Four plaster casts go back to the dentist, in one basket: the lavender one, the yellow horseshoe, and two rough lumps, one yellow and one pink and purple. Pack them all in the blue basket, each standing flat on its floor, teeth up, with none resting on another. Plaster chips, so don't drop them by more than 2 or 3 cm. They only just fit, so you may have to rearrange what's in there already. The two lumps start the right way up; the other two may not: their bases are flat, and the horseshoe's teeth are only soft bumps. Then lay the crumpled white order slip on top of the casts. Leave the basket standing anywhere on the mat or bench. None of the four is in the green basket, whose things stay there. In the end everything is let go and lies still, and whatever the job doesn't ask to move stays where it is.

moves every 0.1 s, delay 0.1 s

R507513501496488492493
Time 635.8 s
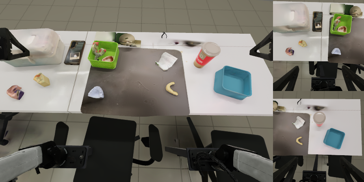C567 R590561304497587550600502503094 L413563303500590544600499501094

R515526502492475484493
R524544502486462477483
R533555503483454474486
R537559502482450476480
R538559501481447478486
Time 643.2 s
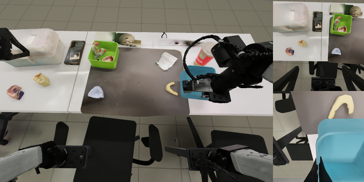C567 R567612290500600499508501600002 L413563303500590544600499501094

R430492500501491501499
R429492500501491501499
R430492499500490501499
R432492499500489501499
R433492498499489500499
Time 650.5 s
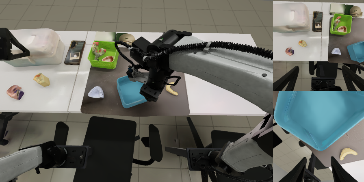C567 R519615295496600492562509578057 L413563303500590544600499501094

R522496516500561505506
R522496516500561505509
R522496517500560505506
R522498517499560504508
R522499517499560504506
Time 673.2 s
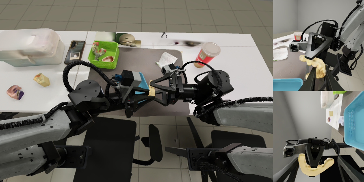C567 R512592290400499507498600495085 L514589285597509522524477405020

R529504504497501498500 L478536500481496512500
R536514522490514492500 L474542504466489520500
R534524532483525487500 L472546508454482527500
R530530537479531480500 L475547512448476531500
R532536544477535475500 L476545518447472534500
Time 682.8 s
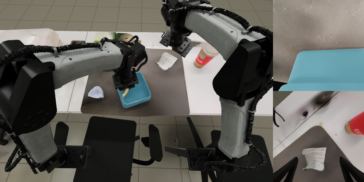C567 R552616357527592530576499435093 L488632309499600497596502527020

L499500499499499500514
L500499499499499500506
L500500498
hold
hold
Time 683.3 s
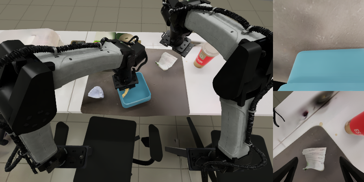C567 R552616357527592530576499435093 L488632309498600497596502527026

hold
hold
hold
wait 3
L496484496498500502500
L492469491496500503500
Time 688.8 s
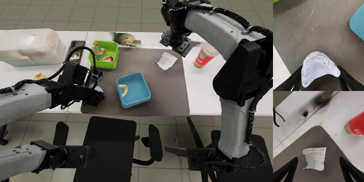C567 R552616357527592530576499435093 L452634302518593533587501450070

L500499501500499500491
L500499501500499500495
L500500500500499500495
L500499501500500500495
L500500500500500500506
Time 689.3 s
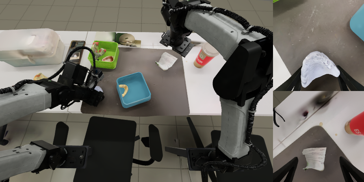C567 R552616357527592530576499435093 L452634302518593533587501451070

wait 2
L499485498499500501500
L497470495498499501500
L503457494497499501500
L511447497
L528442499499501501500
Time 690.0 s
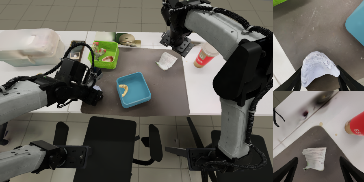C567 R552616357527592530576499435093 L453628302517594530587500451070

L539442497498502503500
L554442501499503502500
L563448506500504501500
L569472507500505501500
L573491508501506501500
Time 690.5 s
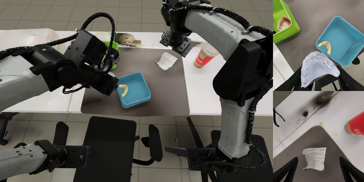C567 R552616357527592530576499435093 L476605305523592532582499443070

L556508503500505502500
L540514500499504504500
L519506503
L511495508504500500500
L506489509505499499500
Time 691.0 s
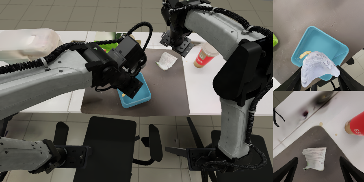C567 R552616357527592530576499435093 L494611303521594525577500436070

L505488509505499498500
L506488509505499498500
L506489508504500498500
L505490507504500498500
L504493505
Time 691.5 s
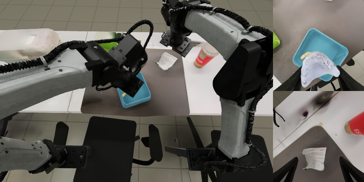C567 R552616357527592530576499435093 L495609304521594527578501437070

L502497502
L501498501
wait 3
L502501502
L503503503501499499500
L504505505
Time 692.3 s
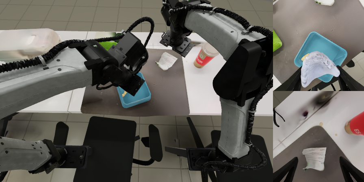C567 R552616357527592530576499435093 L496608306523593530578501437070

L504508505
L504512504
L502514503
L502515503499498501500
L502515503499498501500
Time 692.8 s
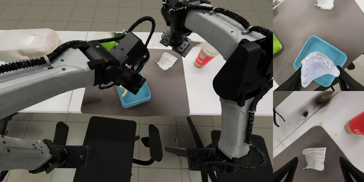C567 R552616357527592530576499435093 L498609307524592531578501437070

L501516502498498502500
L500517502498498502500
L500517501498498502500
L501515502498498501500
L501516502498498501500
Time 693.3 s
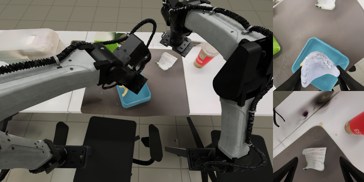C567 R552616357527592530576499435093 L499611309523592532579501438070

L501518502498498502500
L500517501498498502500
L500517501498498501500
L500516501
L499517501
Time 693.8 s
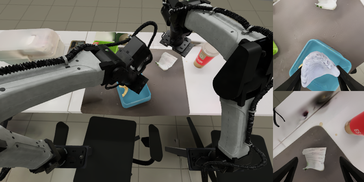C567 R552616357527592530576499435093 L500613310523592532579501439070

L498520500498499502500
L498521500497499502500
L497522500497499503500
L496523499497499503500
L496522500497499503500
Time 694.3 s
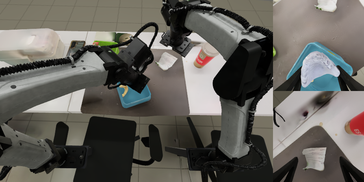C567 R552616357527592530576499435093 L502615311524591533579501439070

L496520500497499502500
L495522500497499503500
L495522501497499503500
L495522501497499503500
L495521501497499502500
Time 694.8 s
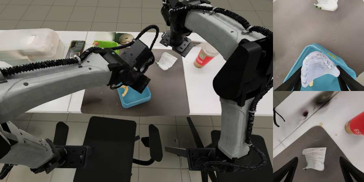C567 R552616357527592530576499435093 L503618313524591533579501439070

L496521502497499502500
L495522501497499503500
L495524501497499503500
L500500500500500500500
L500500500
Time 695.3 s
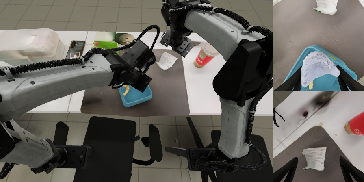C567 R552616357527592530576499435093 L505619314526590535579501439070

hold
L497501500
L496503499
L496504498
L496504498
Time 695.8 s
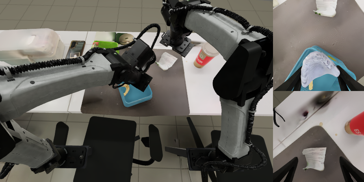C567 R552616357527592530576499435093 L505618315527590535579500439070

L493493497499500501500
L490483496
L487478493
L485473491499499501500
L482471485498498502500
L480470480496498504500
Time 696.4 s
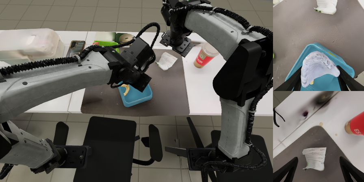C567 R552616357527592530576499435093 L503615313525591534579501439070

L481477479496498504500
L482484480495498504500
L487491483496499503500
L491493487497499502500
L494492491
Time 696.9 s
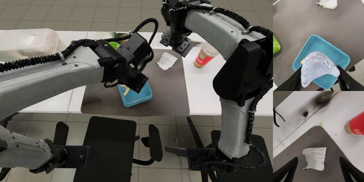C567 R552616357527592530576499435093 L499611308520593530580502440070

L495491493
L495490494
L495490495
L496490496
L498493497
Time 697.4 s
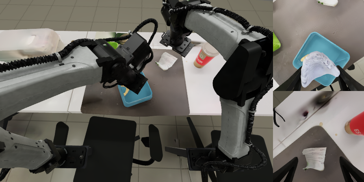C567 R552616357527592530576499435093 L498609307520593530580502441070

L499498498
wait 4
L502503502
L503505504501500499500
L504507505
L504510506
L505512507
L505514507
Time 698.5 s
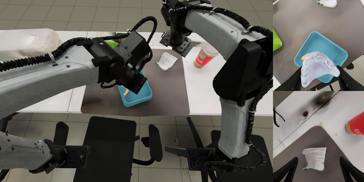C567 R552616357527592530576499435093 L498608307520593530581502441070

L504517507
L504521507
L503523507
L502526507
L501530506
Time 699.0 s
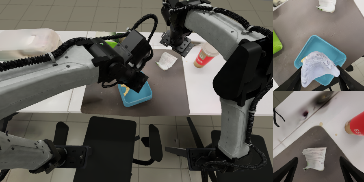C567 R552616357527592530576499435093 L499607308523592532581501441070

L500532505498500503500
L499532504498500503500
L498531505498500503500
L498529505498500503500
L498528504498500503500
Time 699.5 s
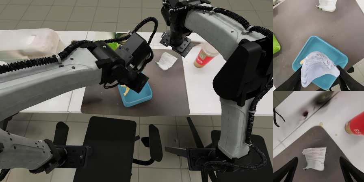C567 R552616357527592530576499435093 L500610309523592532581501441070

L498527503498500503500
L498527503498500503500
L498526503498500503500
L498526504498500503500
L498527503497500503500
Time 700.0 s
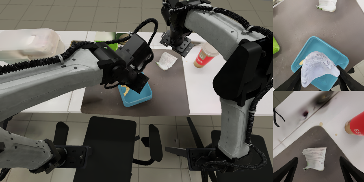C567 R552616357527592530576499435093 L500611309523592532581501441070

L498527503497500503500
L498527503497501503500
L498526503498501503500
L499526504498501503500
L500527504498501503500
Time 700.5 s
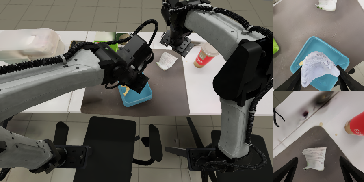C567 R552616357527592530576499435093 L500611309523592532581501441070

L501529505498501503500
L502530507
L502529507
L503527508499501501500
L504525509
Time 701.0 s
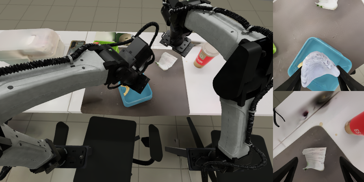C567 R552616357527592530576499435093 L501614310522592532581501441070

L503524509
L503526510
L504526511499501501500
L504524511
L505522512
